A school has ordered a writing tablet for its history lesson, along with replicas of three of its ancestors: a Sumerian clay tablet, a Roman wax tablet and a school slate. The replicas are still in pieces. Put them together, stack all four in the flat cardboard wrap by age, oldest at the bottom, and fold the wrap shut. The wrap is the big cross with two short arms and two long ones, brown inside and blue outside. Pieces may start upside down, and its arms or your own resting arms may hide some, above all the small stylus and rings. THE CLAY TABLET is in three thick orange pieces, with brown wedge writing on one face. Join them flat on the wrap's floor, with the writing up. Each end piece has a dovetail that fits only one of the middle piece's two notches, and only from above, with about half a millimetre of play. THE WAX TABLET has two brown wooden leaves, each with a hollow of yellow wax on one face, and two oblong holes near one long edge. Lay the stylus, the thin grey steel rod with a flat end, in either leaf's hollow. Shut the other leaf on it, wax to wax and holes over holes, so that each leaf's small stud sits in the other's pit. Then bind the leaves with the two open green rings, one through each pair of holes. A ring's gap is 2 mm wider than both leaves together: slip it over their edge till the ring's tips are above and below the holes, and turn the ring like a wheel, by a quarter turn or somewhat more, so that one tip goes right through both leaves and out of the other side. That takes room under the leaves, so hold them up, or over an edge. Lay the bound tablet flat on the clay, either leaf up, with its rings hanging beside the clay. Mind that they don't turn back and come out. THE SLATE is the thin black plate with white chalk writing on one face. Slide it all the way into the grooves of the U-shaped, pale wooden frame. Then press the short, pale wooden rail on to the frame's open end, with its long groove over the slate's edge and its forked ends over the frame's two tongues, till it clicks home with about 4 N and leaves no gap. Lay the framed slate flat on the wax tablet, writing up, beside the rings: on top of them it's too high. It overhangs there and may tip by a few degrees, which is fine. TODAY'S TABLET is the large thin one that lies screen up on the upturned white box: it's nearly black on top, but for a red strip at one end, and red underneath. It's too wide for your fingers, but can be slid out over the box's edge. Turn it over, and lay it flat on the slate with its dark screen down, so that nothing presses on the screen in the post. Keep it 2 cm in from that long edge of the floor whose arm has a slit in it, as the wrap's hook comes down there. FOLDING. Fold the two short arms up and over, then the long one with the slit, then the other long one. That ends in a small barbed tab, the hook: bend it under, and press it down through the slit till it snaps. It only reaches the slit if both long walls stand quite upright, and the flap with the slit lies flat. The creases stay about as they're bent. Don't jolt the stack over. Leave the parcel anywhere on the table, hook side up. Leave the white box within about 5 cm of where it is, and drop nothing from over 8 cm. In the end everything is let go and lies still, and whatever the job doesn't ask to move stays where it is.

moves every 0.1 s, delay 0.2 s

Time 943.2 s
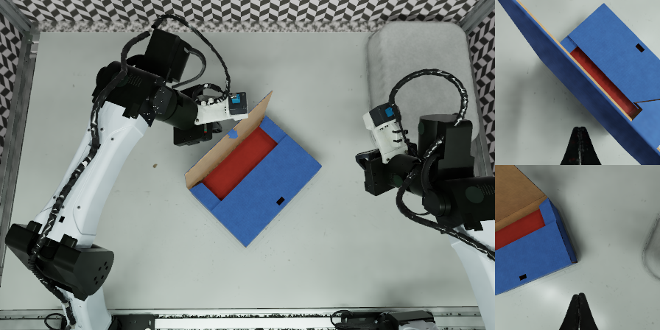C575 R555671297462582543589519541000 L490671307551586501505498400000

L524499474500509501500
L527504469500514503500
L529509465500517504500
L528515463500519504500
L526519463499519504500
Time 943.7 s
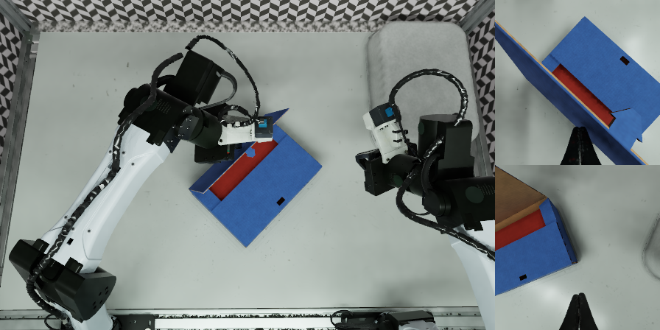C575 R555671297462582543589519541000 L500671300548588502496504400000

L523524465500520504500
L522526467500520504500
L518530470500519504500
L515529475499517504500
L510529479499515504500
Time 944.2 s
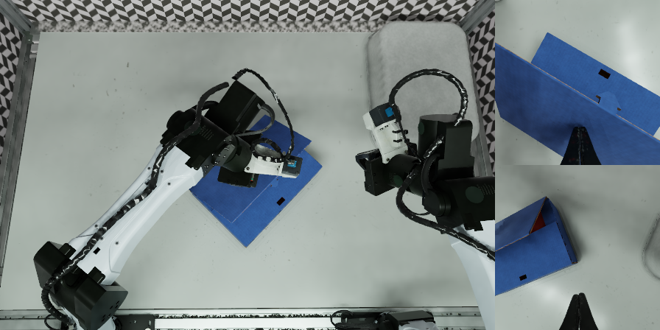C575 R555671297462582543589519541000 L510679290543590496474508404000

L506522485498511504500
L503525486497509504500
L502525487496508505500
L501528487495508505500
L500525488495507505500
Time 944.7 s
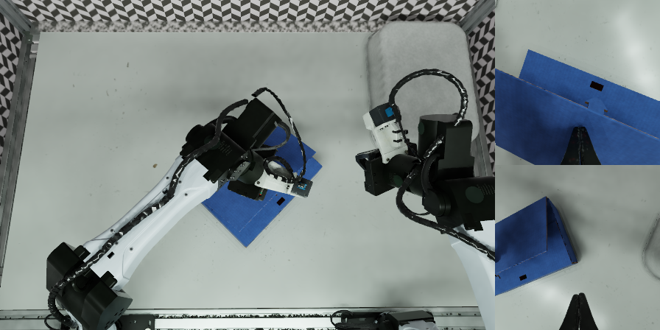C575 R555671297462582543589519541000 L514683286542591496463513408000

L499527488494506505500
L499528488494506506500
L500530487494506506500
L500530487494507506500
L499530487493506506500
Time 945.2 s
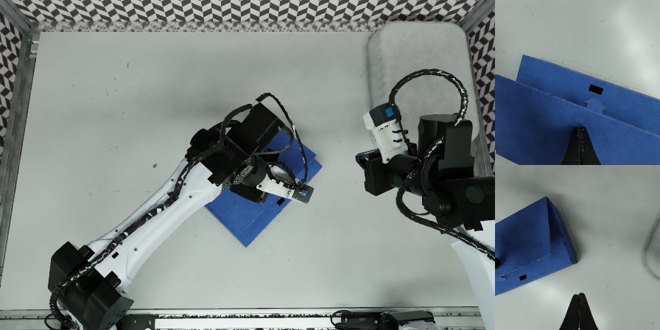C575 R555671297462582543589519541000 L515685286541591496458515410000

L498527488493505506500
L497524489493504505500
L497523489493503505500
L496522489493503505500
L496521489493503505500
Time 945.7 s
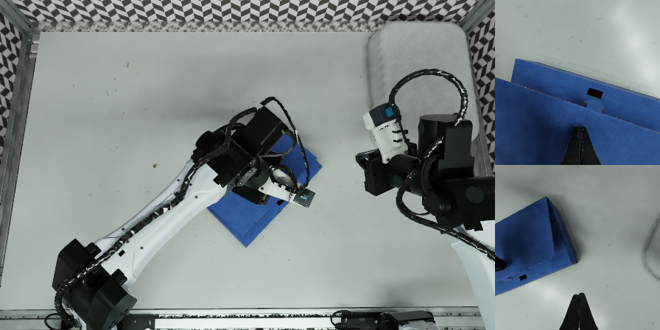C575 R555671297462582543589519541000 L516687285540591495456515412000

L496521489493503505500
L496521489493503505500
L496521489493502505500
L496521489492502505500
L496520489492502505500
L496520489493502505500
L496520489493503505500
L496520489493502505500
L496520489493502505500
L496520489492502505500
L496519490493502505500
L496519490493502505500
L496519490493502505500
L496519490493502505500
L496519490493502505500
L496517490493502505500
